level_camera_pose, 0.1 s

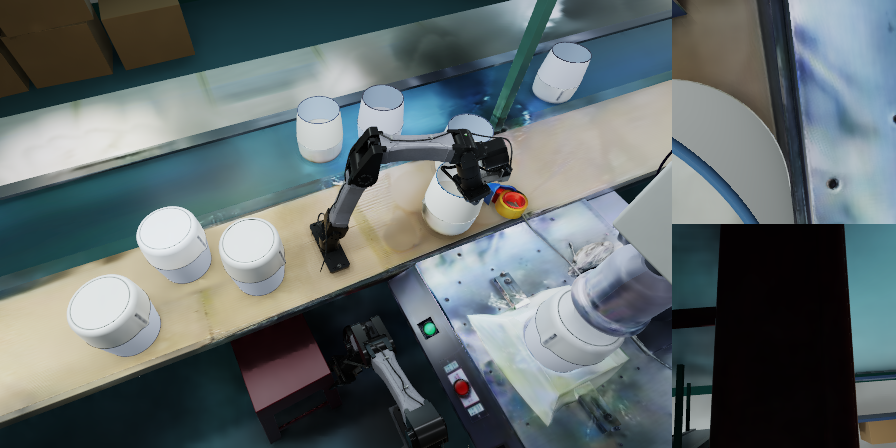R -39 1522 367, -66 64 -39, 45 -7 -89, 48. L 402 914 730, 38 92 2, 27 -9 -96, 7. Camera 1816, -1 82 58, 100 1 0
R490880342434564461545493411048 L601728432538592502527491404007

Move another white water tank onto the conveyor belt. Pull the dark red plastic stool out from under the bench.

R490880342434564461545493411004 L601723432540592503526492404000
